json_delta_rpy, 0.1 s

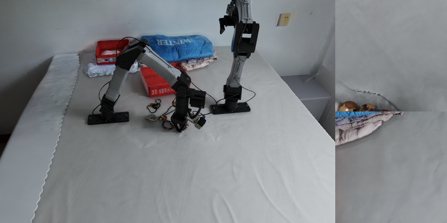R 277 -353 301, 47 2 -88, -1 -100 -2, 92. L -126 -27 13, 0 2 -100, -86 52 1, 31. Camera -1049 153 856, 78 -10 -62, -13 -99 0

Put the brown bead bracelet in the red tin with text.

{"left": {"grip": 0.32}}
